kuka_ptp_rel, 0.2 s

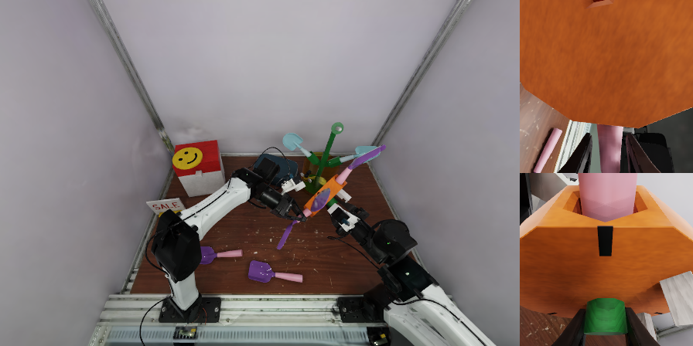R joints 25 34 27 0 -2 -40, 265 -177 261, 89 44 -15, 42 -65 64, 32. L joints -37 106 93 -54 68 -6, 223 -62 248, -46 -83 -33, -42 -12 90, 36. Camera -49 63 800, 64 1 -77, 0 -100 -1

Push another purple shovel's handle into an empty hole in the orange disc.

R: PTP_REL {A1 0.40, A2 -0.04, A3 -0.01, A4 0.00, A5 0.68, A6 0.06}
R: GRIP(0.0)
L: PTP_REL {A1 3.10, A2 1.60, A3 4.09, A4 -10.19, A5 0.63, A6 8.18}
L: GRIP(36.8)
